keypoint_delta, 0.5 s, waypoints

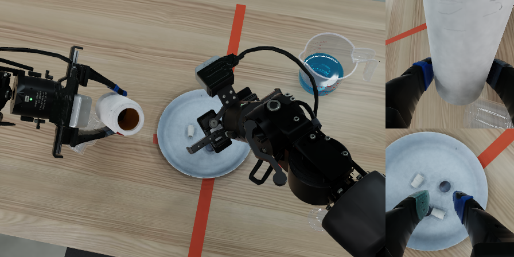R 40 596 268, -30 85 44, 82 -1 57, 25. L -121 564 265, 84 53 8, -22 47 -85, 50. Camera 656, 0 92 39, 100 0 0

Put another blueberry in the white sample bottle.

R504507505496499497503499502 L500500500506488522494512478
